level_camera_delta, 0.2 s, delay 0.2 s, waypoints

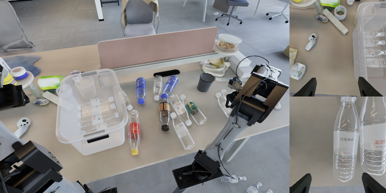R 484 610 494, -6 99 15, 98 3 21, 85. L -439 380 317, -17 84 52, 95 0 32, 70. Camera 719, 0 74 67, 100 0 0

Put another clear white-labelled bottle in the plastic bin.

R510502503501504498501 L500500500500501501499
